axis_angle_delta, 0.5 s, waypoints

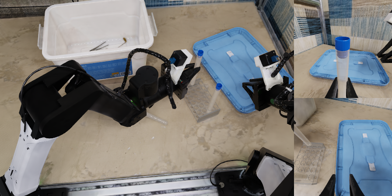R 252 -338 118, 78 28 -56, 34 -94 0, 24. L 312 -184 132, 47 -88 1, -88 -47 0, 13. Camera -119 -1 714, 51 -5 -86, -9 -100 0

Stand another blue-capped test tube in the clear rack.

right position: 0.0 0.0 0.0; rotation: -0.17 -0.53 0.83 0.1; gripper: 2.4
left position: -0.4 0.4 -0.4; rotation: 0.74 0.65 -0.18 0.4; gripper: 0.0
